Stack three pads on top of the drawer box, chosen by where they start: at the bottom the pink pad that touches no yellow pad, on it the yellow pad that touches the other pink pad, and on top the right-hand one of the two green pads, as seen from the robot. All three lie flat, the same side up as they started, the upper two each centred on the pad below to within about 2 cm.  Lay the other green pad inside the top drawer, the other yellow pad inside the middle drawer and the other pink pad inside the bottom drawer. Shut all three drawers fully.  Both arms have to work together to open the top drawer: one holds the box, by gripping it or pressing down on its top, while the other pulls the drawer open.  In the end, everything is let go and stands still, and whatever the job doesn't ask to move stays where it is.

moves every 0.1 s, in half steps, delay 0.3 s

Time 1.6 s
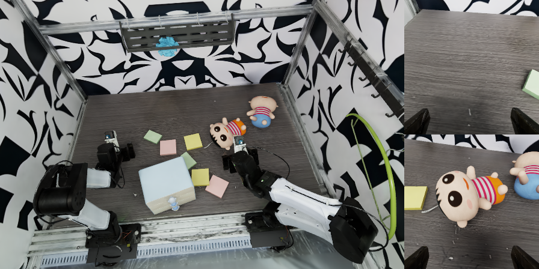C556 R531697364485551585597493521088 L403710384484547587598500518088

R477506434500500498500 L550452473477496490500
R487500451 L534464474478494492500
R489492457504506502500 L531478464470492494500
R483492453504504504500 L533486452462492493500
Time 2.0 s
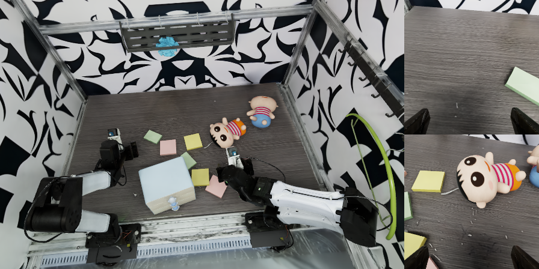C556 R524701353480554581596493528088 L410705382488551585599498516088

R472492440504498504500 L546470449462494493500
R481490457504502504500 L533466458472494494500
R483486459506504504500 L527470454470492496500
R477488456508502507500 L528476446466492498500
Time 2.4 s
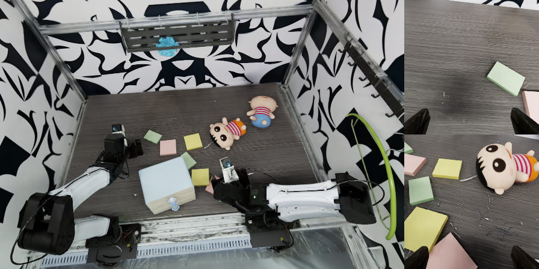C556 R518703343475556578593493535088 L418699379491562578599496515088

R466488443510498505500 L538462443466492496500
R477486460510500507500 L527462454474492496500
R474484464509504509500 L524466448474492498500
R467484462511504509500 L524468442470492500500
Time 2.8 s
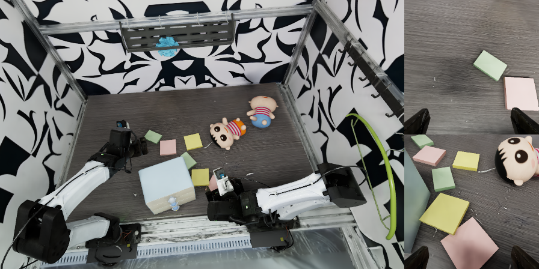C556 R512704332469557576591494541088 L426693374494572569599494515088

R453486451512502507500 L536460438468494500500
R465484463512502507500 L526466452474492500500
R464482469511506509500 L522474445472492502500
R458484469514506507500 L523480437468492504500
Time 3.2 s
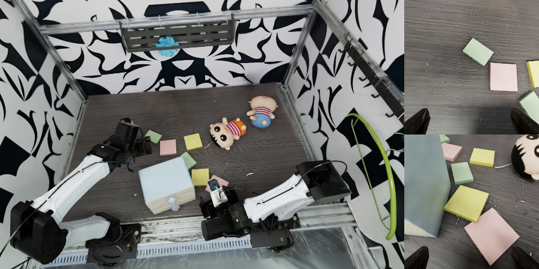C556 R505705323465557574589496545088 L433686368497580561599492515088

R445488460516504505500 L535470432466494504500
R458488471516504505500 L524472446474494502500
R457488479516506505500 L522480439472494504500
R451490480518508505500 L527486432468494504500
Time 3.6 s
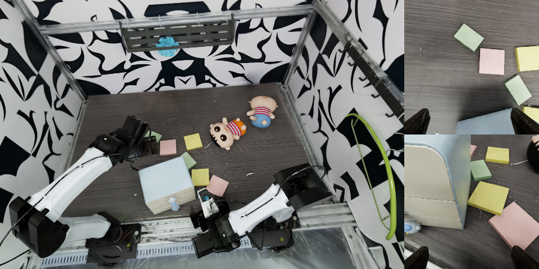C556 R496706315462555574589499546088 L441680362499586550598492516088

R440494476520508505500 L537482428466496504500
R453494481518506503500 L528484438472496504500
R465494491520508503500 L518490441474496504500
R472494502520508501500 L512496445475494506500
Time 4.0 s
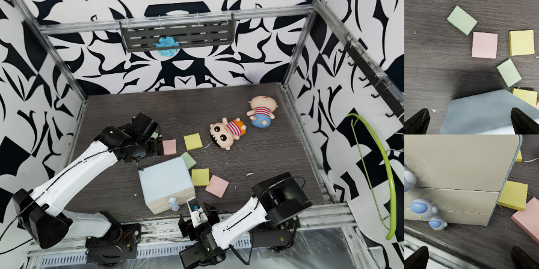C556 R486707308462553576590502544088 L448676355499592540598494516088

R472496504520508499500 L514496451477496506500
R477496506518508499500 L513496459480496505500
R481492509518506499500 L509494465484496505500
R487492509518506497500 L504494468486496505500
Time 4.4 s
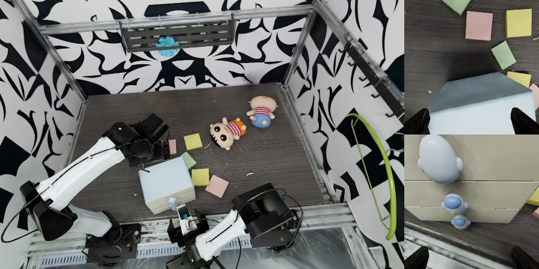C556 R478710304463550578591504541088 L454675348499596529599496516088

R491492511518504497500 L502494470488498505500
R493492512518504495500 L502496474490498505500
R493490512518504495500 L502496476490498505500
R491490511518504495500 L502494476490498505500
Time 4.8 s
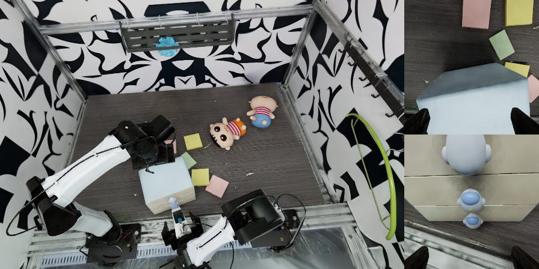C556 R473711302464548580592506538088 L457674344499597523598497517088

R497490514518504495500 L499494480492498505500
R505488516517502493500 L495494484494498504500
R509486519517502493500 L491494487494498504500
R509486519517502493500 L491494489496498506500
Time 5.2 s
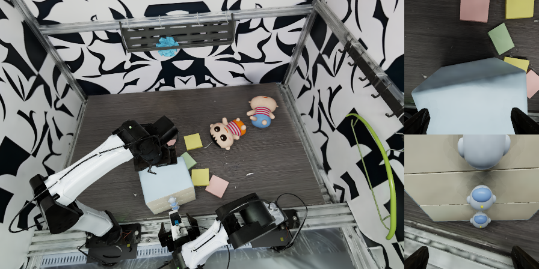C556 R471712301465547581593506537088 L459674342499598520599497517088

R509486519517502493500 L491494489496498506500
R507486517517502493500 L491494491496498506500
R507488515513500493500 L490496493
R505490510510500495500 L492498495
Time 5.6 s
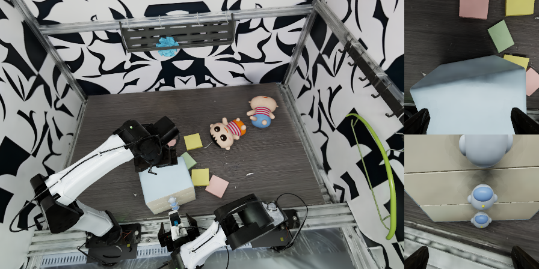C556 R471712302465546581593506536088 L460674341499598519598498517088

R506494506506500496500 L494500496
R504498502
hold
hold
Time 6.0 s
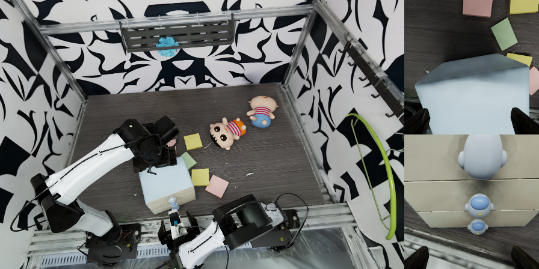C556 R471711303466542584593502536088 L459674340497599517598500518088

hold
hold
hold
R500510506500500502465 L506512498
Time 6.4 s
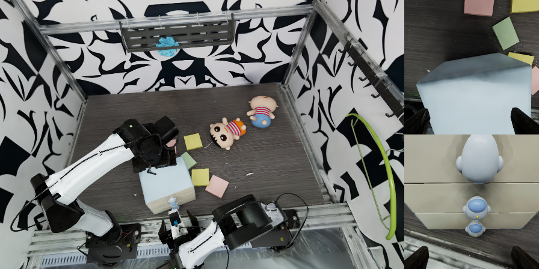C556 R472711304467541585593501536088 L458674340497599517598500518088

R501520512502500502465 L511522493
R500532530510500505482 L513538489
R501540540516498503500 L511548489
R499534538516498503500 L508542495
R490520533517498509500 L506528500504498496500
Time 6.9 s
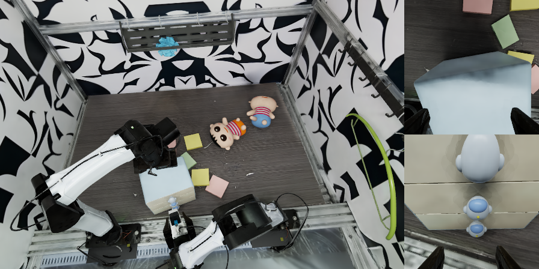C556 R471712305467541585593502535054 L459675339497599516598501517088

R484506527519496511500 L504518504506498496500
R484502525521496512500 L500512504506498496500
R488500523519498509500 L498510502504498496500
R489498519515498509500 L496508502
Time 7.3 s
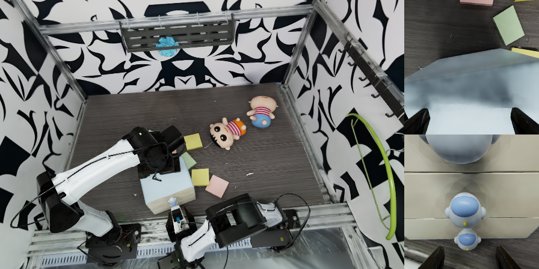C556 R472717311467534588594500535053 L461681337496599515598502517088

R493496512512498507500 L496510500
R495498508508498505500 L496516498
R498498502 L496522494
L496524494
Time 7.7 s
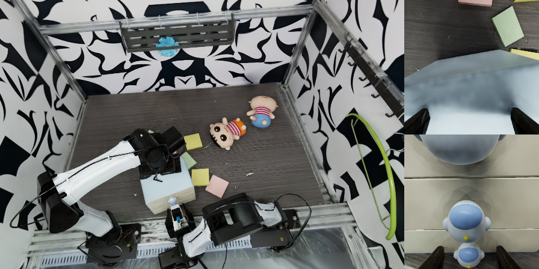C556 R470717314465525590593501536053 L461683338496599516598501518088

R504502502 L496524494
R506502502 L496524494
R504502502 L496524494
L496524494
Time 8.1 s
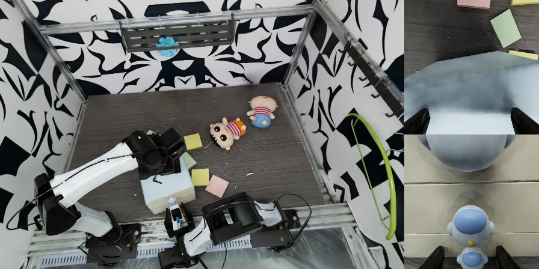C556 R469717315464523591593502536053 L461682338498598519598499518088

L496524494
L496524494
L496524494
L496524494
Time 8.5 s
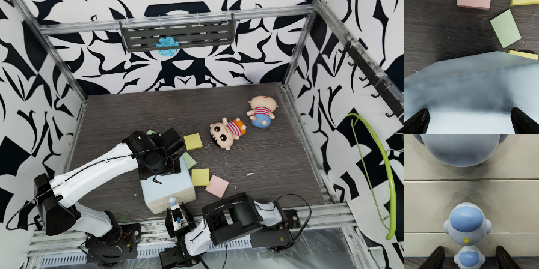C556 R470717315464522591593501537053 L461682338498598519598499518088

L496524494
L496524494
L496524494
L496524494
L496524494
R500500500500500500463 L496524494
R500500500500500500463 L496524494
R500500500500500500480 L496524494
R502500500500500498485 L496524494
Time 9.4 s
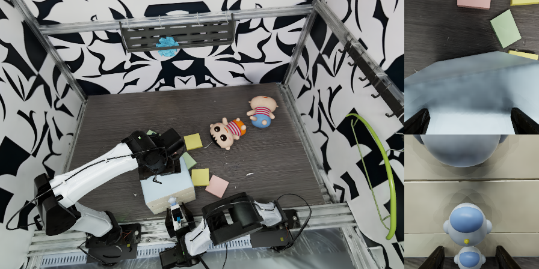C556 R470717315464522591593502537045 L461682338498598519598499518088

R500500500500500498485 L496524494
R500500500500500498485 L496524494494500504500
L496524494494500504500
L496524494494500504500
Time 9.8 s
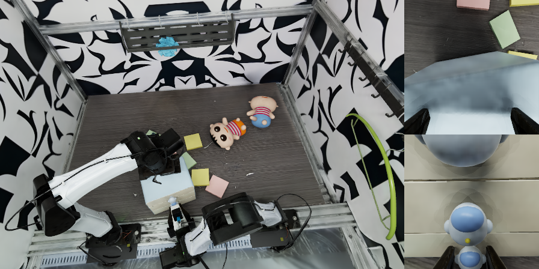C556 R470717315464522591593502537032 L461682338498598520598498518088

R502500498 L496524494494500504500
R502500494498500498490 L496524494494500504500
R507500482488500495490 L496524494494500504500
R510502471481500491490 L496524494494500504500
R515504457469500486490 L497524492494500504500
R522506447459500483490 L497526492492500503500
R527508436457500483490 L497526490492500501500
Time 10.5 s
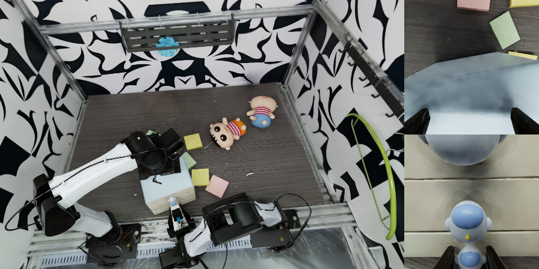C556 R470717314464523590593502536032 L461682338498598520598498518088

R529508426455500483490 L497524492492498501500
R530508422457500483490 L499524490492500501500
R530506418457500485490 L499526490492500503500
R530506418459500485490 L499524492492500503500
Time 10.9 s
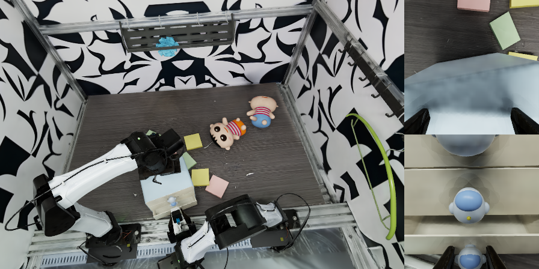C556 R472717308466536587593501536032 L461682338498598521598499517088

R532506414457500485490 L497524492492500503500
R530506412457500485490 L497524492492498503500
R530506410457502485490 L497526492492500503500
R526506422461502487490 L497524492492500503500
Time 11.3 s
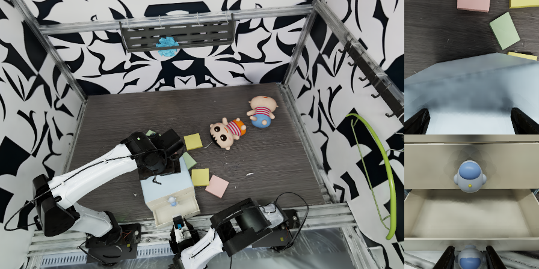C556 R475717299468548582593501536032 L461682338498598521598498517088

R523506431465500489490 L497524492492500503500
R516506447471500492490 L499524490492500503500
R511506459474500494490 L499524490492500503500
R509504459474500494490 L497526492492500503500
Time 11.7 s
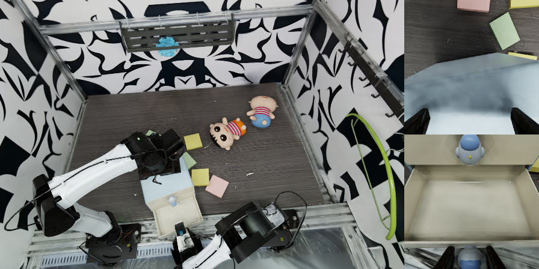C556 R478717291471558576593500536032 L461682338498598521598498517088

R509504459474500494490 L497526492492498503500
R509504459474500494540 L497526492492500503500
R509504459474500494540 L497524492492500503500
R508490467480500497532 L497524492492500503500
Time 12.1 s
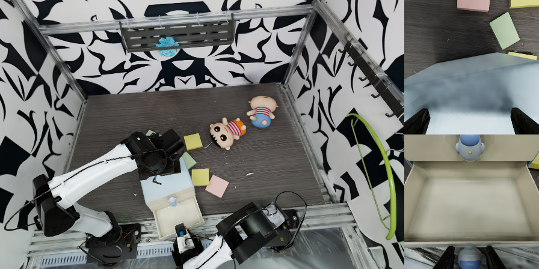C556 R479717290471559575593500536032 L461682338498598521598498517088

R503478488492502499506 L497524492492500503500
R501450510 L497524492492500503500
R499426520 L497524492492500503500
R490418549512500503500 L497524492492500503500
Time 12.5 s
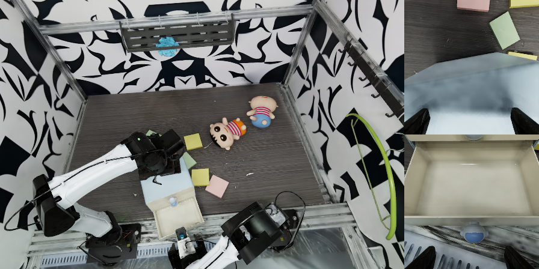C556 R480717284472568567593502537074 L461682338498598521598498517088

R481422575518500505500 L497524492492500503500
R477454599528500506500 L497524492492500503500
R472478612536500507500 L497524492492500503500
R470498608538498507500 L497524492492500503500
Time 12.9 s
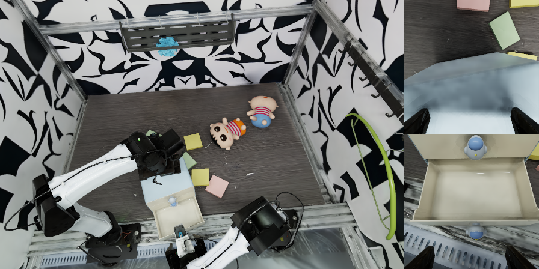C556 R479707284471570565593505537075 L461682338498598521598498517088

R465500594535498509500 L497524492492500503500
R462494580531498514500 L497524492492500503500
R463490568527498514500 L497524492492500503500
R470492558525500514500 L497524492492500503500
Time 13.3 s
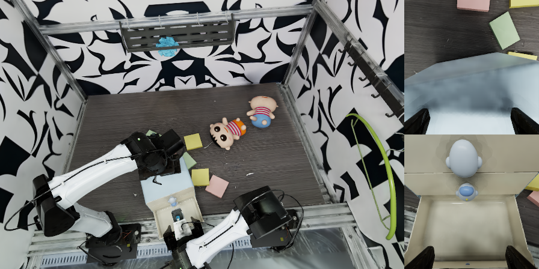C556 R477705298472563572593500536075 L461682338498598521598498517088

R477490546521500514500 L497524492492500503500
R481490541519500511500 L497524492492500503500
R485492539517502511500 L497524492492500503500
R485490539517502511500 L497524492492500503500
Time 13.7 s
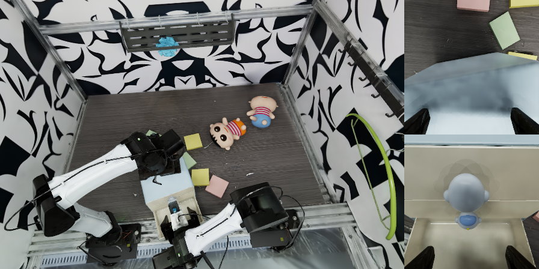C556 R473705306470557577593500537075 L461682338498598521598498517088

R487490541517504511500 L497524492492500503500
R489490539517504509500 L497524492492500503500
R489490539517504509500 L497524492492500503500
R491490535515504509500 L497524492492500503500
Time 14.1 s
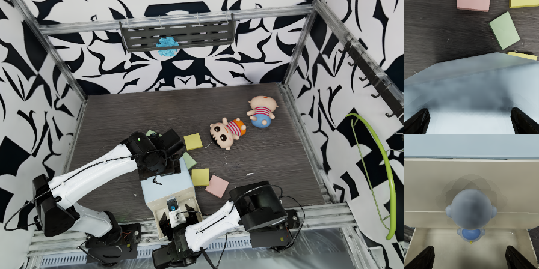C556 R472706309468554578593500538075 L461682338498598521598498517088

R494492532513504509500 L497524492492500503500
R496490526513504509500 L497524492492500503500
R498488524513504509500 L497524492492500503500
R500488524513506509500 L497524492492500503500
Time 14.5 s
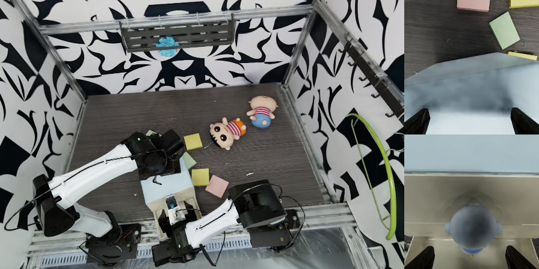C556 R470706312468552579593500538075 L461682338498598521598498517088

R500490522512506507500 L497524492492500503500
R501490520510504507500 L497524492492500503500
R499494514508504505500 L497524492492500503500
R500496506506502502500 L497524492492500503500
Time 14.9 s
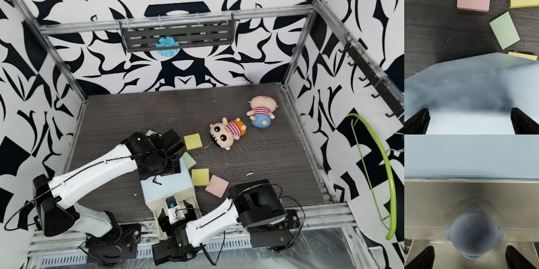C556 R470706313467551580593500538075 L461682338498598521598498517088

L497524492492500503500
L497524492492500503500
L497524492492500503500
L497524492492500503500
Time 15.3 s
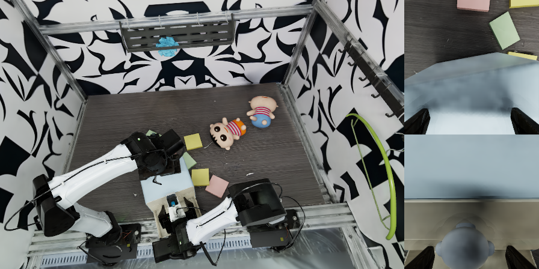C556 R470704315467547582593501536075 L461682338498598521598498517088

L499524492492500503500
L499524492492500503500
L497524492492500503500
L497524492492500503500
L497524492492500503500
R502504500 L497524492492500503500
R502506500 L497524492492500503500
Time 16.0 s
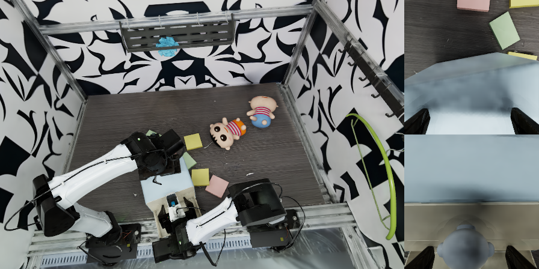C556 R470704315467546582593502536075 L461682338498598521598498517088

R502506500 L497524492492500503500
R502506500500500498460 L497524492492500503500
R502504500500500498460 L497524492492500503500
R502502500500500500460 L497524492492500503500
R500502500498500500480 L497524492492500503500
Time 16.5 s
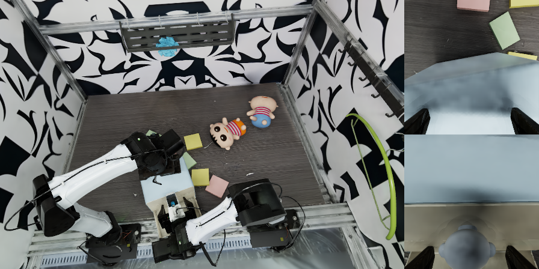C556 R470704315467546582593502536066 L461682338498598521598498517088

R502502500500500500485 L497524492492500503500
R502502500500500500485 L497524492492500503500
R502502500500500500485 L497524492492500503500
L499524492492500503500
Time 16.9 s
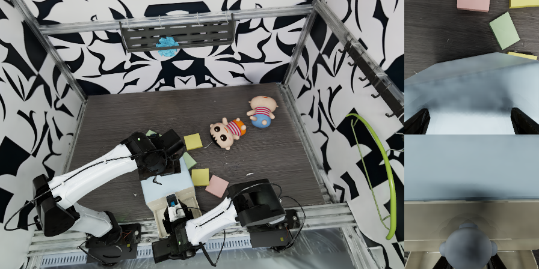C556 R470704315467546582593501536032 L461682338498598521598498517088

L497524492492500503500
L497524492492500503500
L497524492492500503500
R502502496498500500490 L497524492492500503500
R505502492 L497524492492500503500
R510502477490500495490 L497524492492500503500
R517504463484500493490 L497524492492500503500
R524504444477500490490 L497524492492500503500
R527504430469500488490 L497524492492500503500
R530504422465500485490 L497524492492500503500
R530506416461500485490 L497524490490500503500
R532510412459502485490 L497524490490500503500
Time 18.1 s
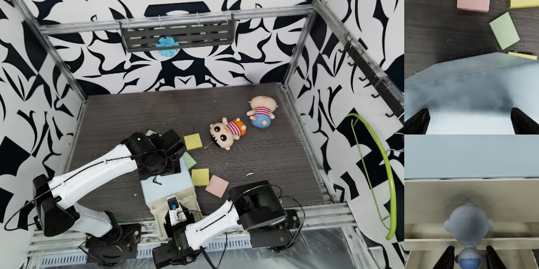C556 R472704310468550580593501536032 L461682338498598521598498517088

R533512406459502485490 L499526488488500501500
R533512404463502485490 L499526488488500501500
R533512406469502488490 L499524486488500501500
R528512420475502490490 L499524486488500501500
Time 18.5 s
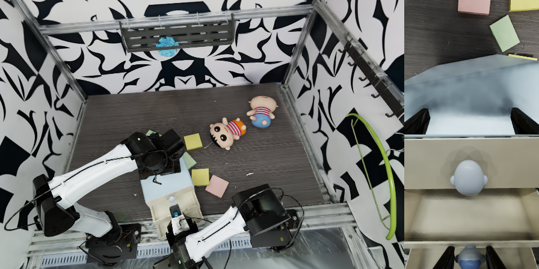C556 R475703300470560574593501536032 L461682339497597523598499518088

R523512433480502493490 L499524486488500501500
R515512453482502495490 L499524488490500501500
R510508467484502495490 L497524490490500503500
R510506469484500495490 L497524492492500503500
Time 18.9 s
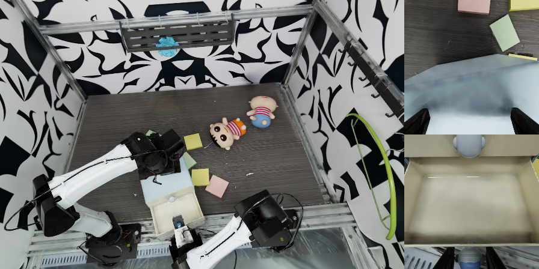C556 R479704290472566569593501536032 L461682338497597522598499517088

R510504469484500495490 L497524492492500503500
R510504469484500495540 L496524494492500503500
R510504469484500495540 L496524494492500503500
R508492476488500495532 L496524494492500503500
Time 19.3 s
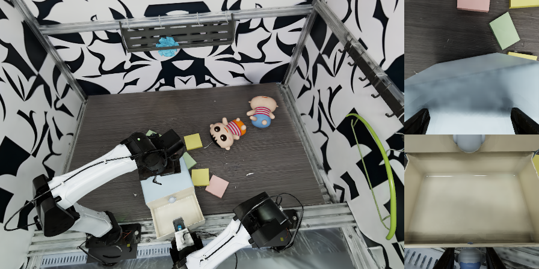C556 R479704289472567569593501536032 L461682338498598521598498517088

R506478500496502496506 L496524494492500503500
R503446516 L496524494492500503500
R500418524 L496524494492500503500
R490406553510500503500 L496524494492500503500
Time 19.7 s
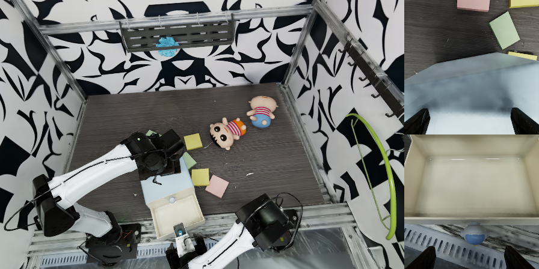C556 R481705282473572563593503537074 L461682338498598521598498517088

R484408581516500505500 L496524494492500503500
R478438607522500504500 L496524494492500503500
R472462614528498504500 L496524494492500503500
R468480608530496504500 L496524494492500503500
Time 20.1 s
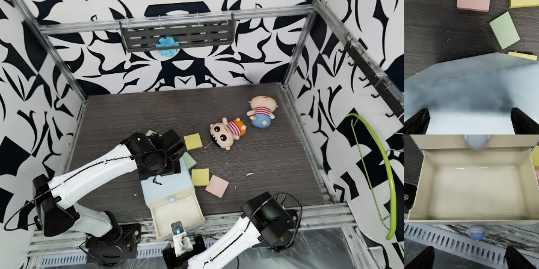C556 R479697283473574562593504536075 L461682338498598521598498517088

R469488596530494506500 L496524494492500503500
R466486582525494510500 L496524494492500503500
R469482572523494512500 L496524494492500503500
R472478562521496512500 L496524494492500503500
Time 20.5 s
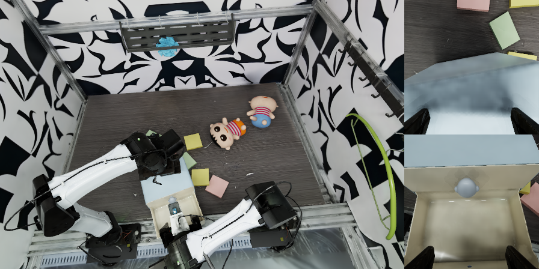C556 R477693298475569568594501534075 L461682338498598521598498517088

R476476548519496511500 L496524494492500503500
R481478545517498509500 L496524494492500503500
R485480543517498509500 L496524494492500503500
R489480545517500509500 L496524494492500503500
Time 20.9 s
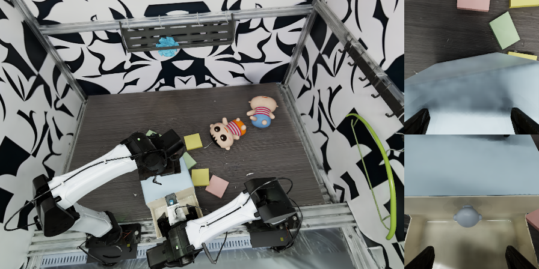C556 R473694306473565571594500535075 L461682338498598521598498517088

R491480543517500509500 L496524494492500503500
R489478541517500509500 L496524494492500503500
R489478541517502509500 L496524494492500503500
R491476539515502509500 L496524494492500503500
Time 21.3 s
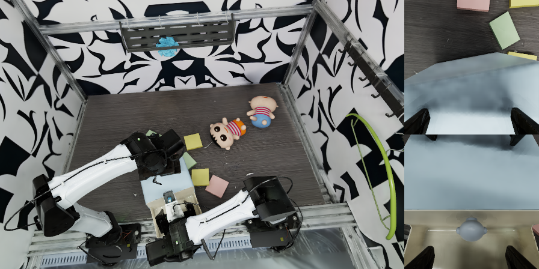C556 R472695309471563572593500537075 L461682338498598521598498517088

R495478536514502507500 L496524494492500503500
R500480530514502507500 L496524494492500503500
R500478528514502507500 L496524494492500503500
R500478526512502507500 L496524494492500503500
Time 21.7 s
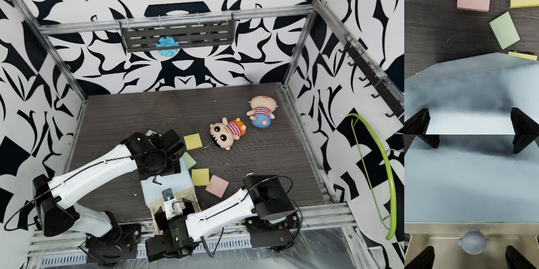C556 R470694311470561574593501537075 L461682338498598521598498517088

R500476526512502507500 L496524494492500503500
R500480522510502505500 L496524494492500503500
R501486514508502503500 L496524494492500503500
R500494506 L496524494492500503500
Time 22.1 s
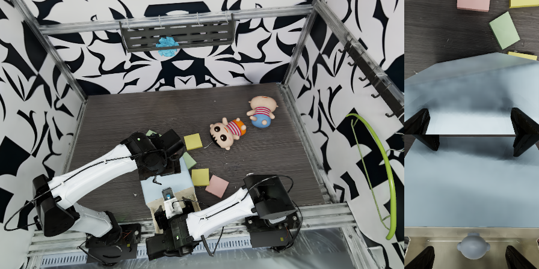C556 R470694312469559574593501537075 L461682338498598521598498517088

L496524494492500503500
L496524494492500503500
L496524494492500503500
L496524494492500503500
